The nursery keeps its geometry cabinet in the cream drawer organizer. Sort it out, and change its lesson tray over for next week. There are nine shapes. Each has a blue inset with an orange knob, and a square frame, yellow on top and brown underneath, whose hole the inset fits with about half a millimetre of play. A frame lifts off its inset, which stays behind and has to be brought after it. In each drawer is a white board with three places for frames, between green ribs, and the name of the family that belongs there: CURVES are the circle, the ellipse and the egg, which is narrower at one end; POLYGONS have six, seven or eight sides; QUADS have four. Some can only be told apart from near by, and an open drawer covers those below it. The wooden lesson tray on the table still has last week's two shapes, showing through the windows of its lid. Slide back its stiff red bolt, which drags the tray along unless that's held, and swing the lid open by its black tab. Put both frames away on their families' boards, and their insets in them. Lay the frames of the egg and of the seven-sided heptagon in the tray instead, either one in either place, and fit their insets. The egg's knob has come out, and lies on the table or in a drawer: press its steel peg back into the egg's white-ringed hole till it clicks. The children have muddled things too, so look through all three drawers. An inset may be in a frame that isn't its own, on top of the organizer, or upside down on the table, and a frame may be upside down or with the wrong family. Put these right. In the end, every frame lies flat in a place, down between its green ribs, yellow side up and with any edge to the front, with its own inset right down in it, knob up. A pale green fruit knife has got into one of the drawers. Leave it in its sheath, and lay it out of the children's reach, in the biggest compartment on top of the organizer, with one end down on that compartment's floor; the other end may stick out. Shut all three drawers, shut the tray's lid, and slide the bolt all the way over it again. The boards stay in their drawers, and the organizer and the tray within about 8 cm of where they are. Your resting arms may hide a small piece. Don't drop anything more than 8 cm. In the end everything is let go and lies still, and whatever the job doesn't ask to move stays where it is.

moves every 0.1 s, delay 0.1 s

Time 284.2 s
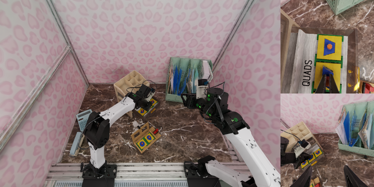C550 R561632358470543585595526520061 L512684377535584542577500436008

hold
hold
hold
hold
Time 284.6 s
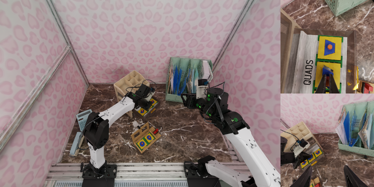C550 R561632358470543585595526520061 L512683378535584542577500436008

L500503500
L501504500
L501505499
L501506499
L502506499
L502504500
L503502500
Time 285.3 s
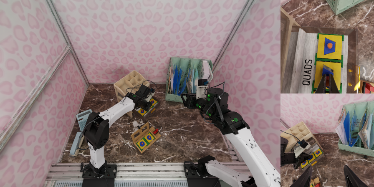C550 R561632358470543585595526520061 L512684377535584542577500436008

L502503500
L502504500
L502504500
L502504500
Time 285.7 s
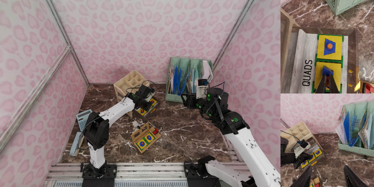C550 R561632358470543585595526520061 L512684377535584542577500436008

L502505499
L502506499
L501506499
L501505500
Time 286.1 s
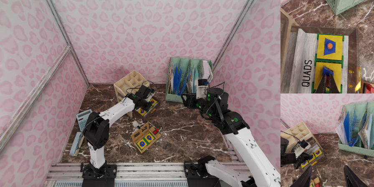C550 R561632358470543585595526520061 L512685377535583542577500436008

L501504500
L501504499
L501503500
L501503499
L501503500
L500503500
L500503500
L500503500
L500503500
L500503500
L500503500
L500503500
L500503500
L500503500
L500503500
L500503500
L500503500
L500502500
hold
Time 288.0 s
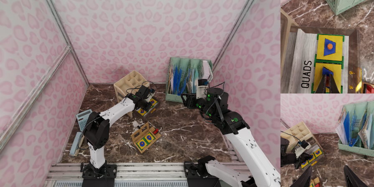C550 R561632358470543585595526520061 L512686378535583543577500436008

hold
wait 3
L500501500499500501493
L500502500
L500503500
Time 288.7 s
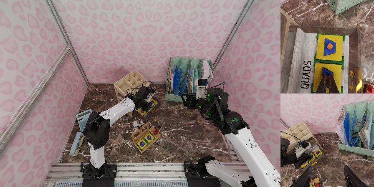C550 R561632358470543585595526520061 L512686378535584542577500436008

L500502500
hold
L500501500
L500501500499500501514
L500501499499500501513
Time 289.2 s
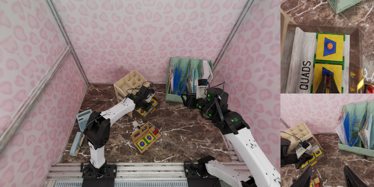C550 R561632358470543585595526520061 L512687378535584542577500436008

L500501500499500500510
hold
hold
hold
hold
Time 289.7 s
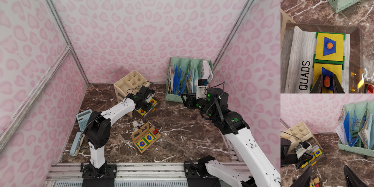C550 R561632358470543585595526520061 L512687378534584541577500436019

hold
L499488500
L499477500
L500468500
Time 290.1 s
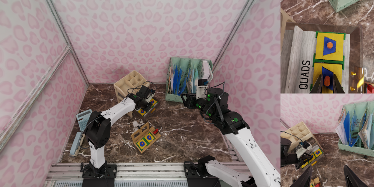C550 R561632358470543585595526520061 L512686377534585541577500436019

L500464500
R492513501501496499500 L498472497
R483525502502491497500 L498479494
R476536502502487495500 L498485493
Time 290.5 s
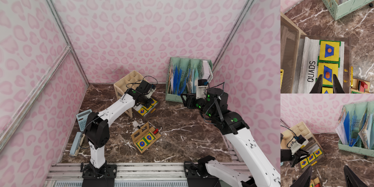C550 R561634358470543585595526520061 L513676378535584542577500436019

R479524502503489496500 L499489494499500502500
R478519504505489497500 L500486487499499502500
R476519506507488497500 L500484480499498502500
R472529507507486496500 L499481474499497503500
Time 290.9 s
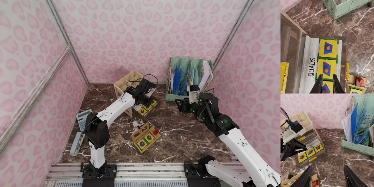C550 R555645359464545582593521529061 L513673376533585540577500436019

R479522505505489497500 L497480480501497502500
R478520507506488498500 L488471477502495501500
R476520507508488498500 L480465473503492501500
R471529507508485497500 L475461466503491502500
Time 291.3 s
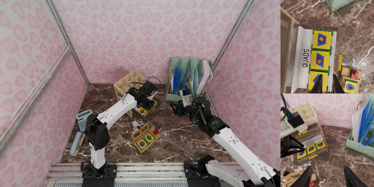C550 R550654360458545579590517539061 L513672369528588537578501438019

R477523505506488497500 L480469472503493501500
R477520504507488498505 L471477478501493502500
R476518503509487498505 L461484484499492503500
R472527501508485497500 L453485484498492504500
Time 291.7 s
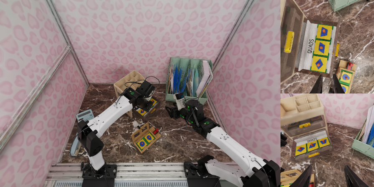C550 R544664361451544575586512549064 L508663362526588540582502443019

R477523501506488498500 L460485487499493503500
R477522499507487498500 L459484490500494502500
R475521498508486498500 L458487493499495501500
R472528496508485497500 L453488495498495501500
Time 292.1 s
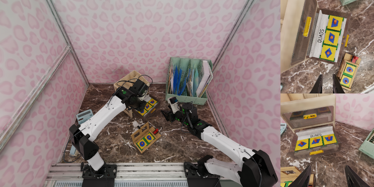C550 R538673362444544571581508559065 L497660360520589540586503449019

R471529498507486497500 L451487495498496500500
R473523501507488498500 L454487493498499499500
R475514504507491499500 L459489491498500498500
R480506505506493500500 L465491488499500499500
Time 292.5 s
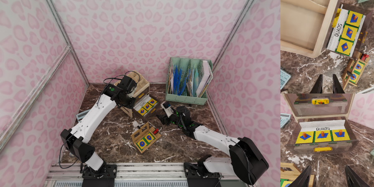C550 R531684361439545565574503567065 L483657362516590540590503457019

R485502505505496501500 L473494486499501499500
R489500506504497501500 L479495485500501500500
R490499505503498501500 L482495487
R491499505502498501500 L485495489501501500500
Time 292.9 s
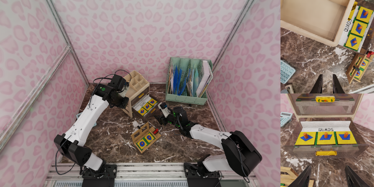C550 R527687363436543564571500570065 L472655360515591539592502461019

R492497505 L487495490
R492496505 L488495491501501499500
R492496505 L489496490
R492496505 L490496491501501499500
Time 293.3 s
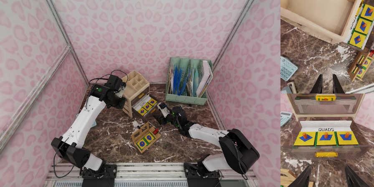C550 R526688364436543564571500571065 L468655359514591539593502463019

R492497505 L490496490
R493496504 L493496491
R493496503 L495496492
R494496502 L498496493
